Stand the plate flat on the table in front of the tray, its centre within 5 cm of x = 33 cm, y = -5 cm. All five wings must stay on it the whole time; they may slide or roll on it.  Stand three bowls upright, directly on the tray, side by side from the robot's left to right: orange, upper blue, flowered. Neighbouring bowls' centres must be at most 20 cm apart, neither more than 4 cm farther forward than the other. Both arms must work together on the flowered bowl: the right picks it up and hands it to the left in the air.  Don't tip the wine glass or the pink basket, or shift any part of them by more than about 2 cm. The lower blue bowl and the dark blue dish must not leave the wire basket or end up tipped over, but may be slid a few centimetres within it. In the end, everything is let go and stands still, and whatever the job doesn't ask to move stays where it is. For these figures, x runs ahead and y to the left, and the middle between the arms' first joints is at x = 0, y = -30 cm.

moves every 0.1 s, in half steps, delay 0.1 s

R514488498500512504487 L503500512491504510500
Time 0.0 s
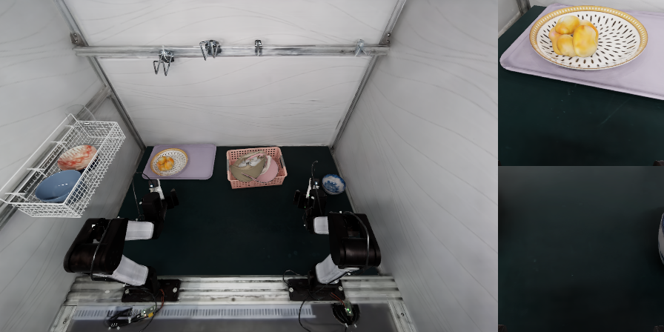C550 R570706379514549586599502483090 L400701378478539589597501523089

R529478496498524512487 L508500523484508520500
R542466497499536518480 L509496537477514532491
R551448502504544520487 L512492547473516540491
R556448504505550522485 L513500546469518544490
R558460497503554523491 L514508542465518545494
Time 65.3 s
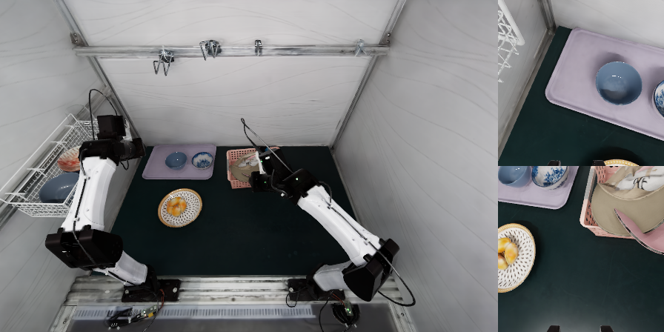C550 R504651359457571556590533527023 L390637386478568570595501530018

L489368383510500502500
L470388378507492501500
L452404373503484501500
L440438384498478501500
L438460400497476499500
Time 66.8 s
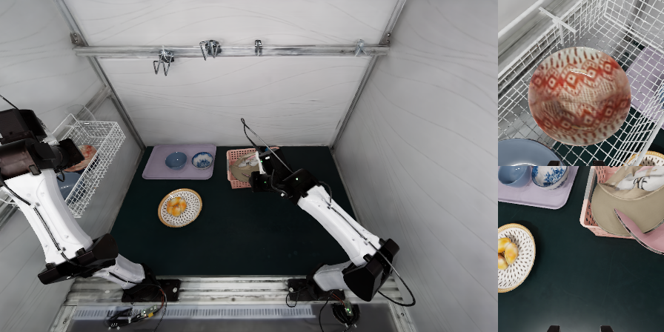C550 R504651359457571556590533527023 L363612352455567559579499561018

L486484478505494502500
L486484478505494502500
L487486480505494502500
L488486481505494502500
L491486484503496501500
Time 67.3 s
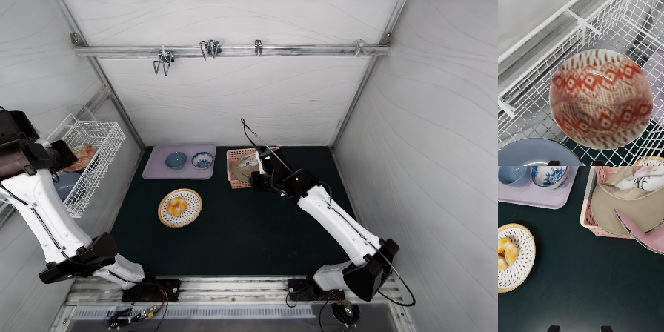C550 R504651359457571556590533527023 L359612349452567556576499565018

L494486487
L499486487
L503486486
L504482485505500502500
L504482485506500504500
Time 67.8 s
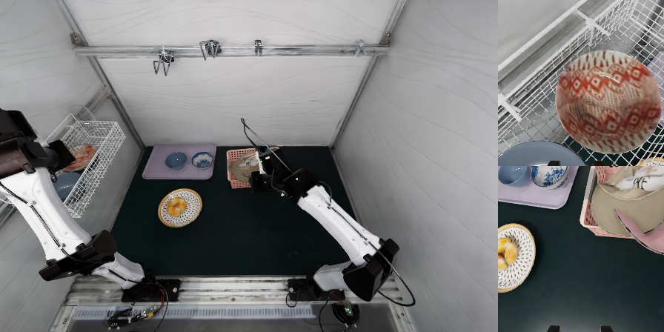C550 R504651359457571556590533527023 L357613349451568555575500567018

L505482487506500504500
L505482487506500504500
L505480487508500503500
L505480487508500503500
L505480487508500503500
L505478487508500503500
L505478487508500503500
L505478487508500503500
L505478487508500503500
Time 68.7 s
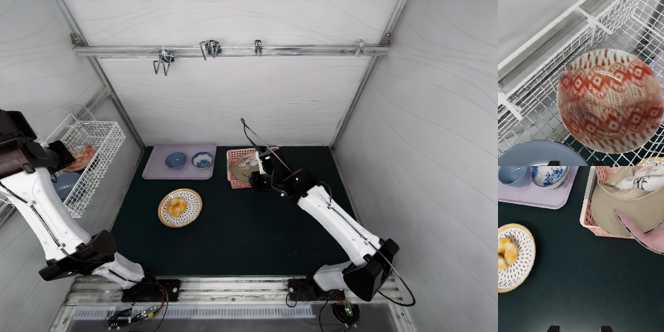C550 R504651359457571556590533527023 L357613349451568554574500567018

L505478487506500504500
L506478489506500504500
L508478488506500504500
L507482491506500504500
L507486491505500502500
L507486491
L507486491505500502500
L507484491505500502500
L507484491505500502500
L507484491505502502500
L507484491505502502500
L489500500501498502500
L472514510494496501500
L453532522488494498500
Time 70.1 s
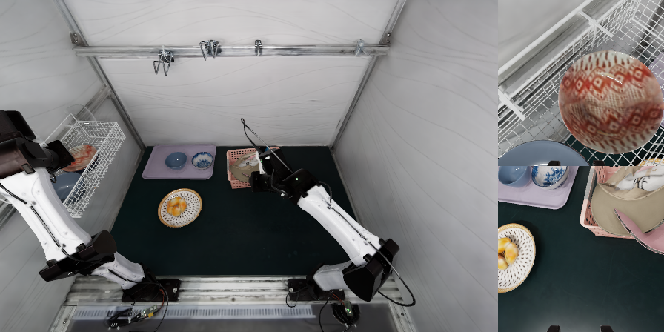C550 R504651359457571556590533527023 L357613349451568554574500567018

L440542532484494498500
L441540530484494498500
L457520516490496502500
L472512505492498501500
L481510497492498501500
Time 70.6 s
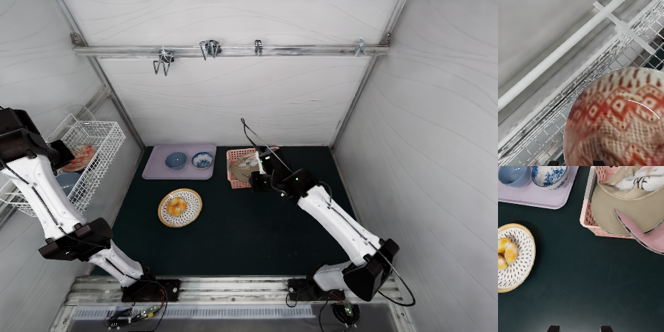C550 R504651359457571556590533527023 L347623356452575545571503570018

L482512499492498501500
L486512497492500501500
L489512496492500501500
L491510493494500501500
L491512493493500499500
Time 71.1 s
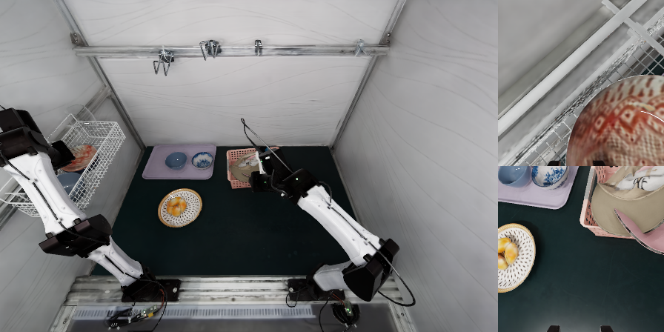C550 R504651359457571556590533527023 L344626357452577542570505571018

L491518495493502499500
L490520498492502497500
L493520499492502497500
L493508499
L495504498
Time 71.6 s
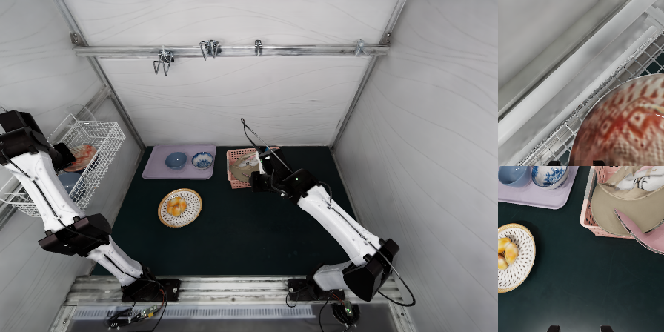C550 R504651359457571556590533527023 L343629357454580539570506571018

L496502495
L497500497
L497496497
L497494497
L497494497
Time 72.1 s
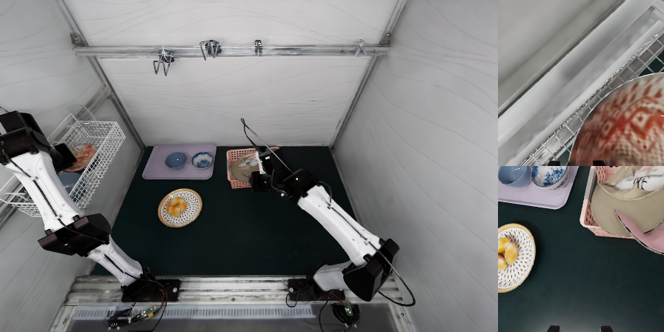C550 R504651359457571556590533527023 L343630357455581538570506571018

L497494497
L497494497
L497494497
L497494497
L497494497
L497494497
L499494498
L499494498
L499494498
L499494498
L499494498
L499494498
L499494498
L499494498
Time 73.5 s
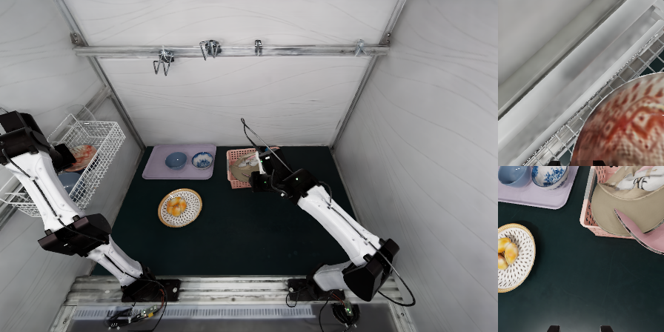C550 R504651359457571556590533527023 L343630357455581538571507570018

L499494498
L499494498
L499494498
L499494498
L499494498
L499494498501500502482
L499494498501500502482
L498498494499498503490
L502514488490498498492
